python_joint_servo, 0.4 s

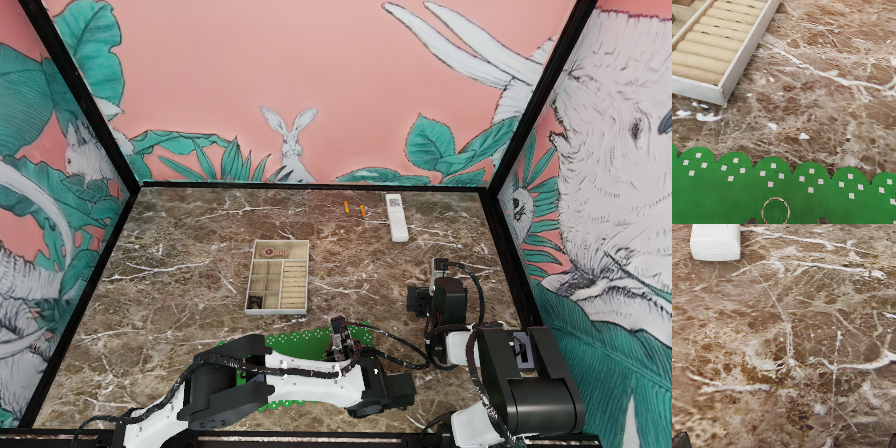R joints 3 86 19 34 8 0, 356 -312 57, 83 -10 -55, -7 -99 8, 91. L joints -84 134 96 -58 -59 -103, 216 -78 58, 83 21 -51, 29 -96 8, 28. Camera -111 -60 884, 63 -1 -78, 1 -100 2
right.servo_j([0.053, 1.505, 0.335, 0.595, 0.142, -0.008])
right.gripper.move(0.091)
left.servo_j([-1.460, 2.338, 1.670, -1.012, -1.035, -1.789])
left.gripper.move(0.028)

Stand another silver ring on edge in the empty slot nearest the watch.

left.servo_j([-1.427, 2.438, 1.710, -1.025, -1.032, -1.793])
left.gripper.move(0.029)
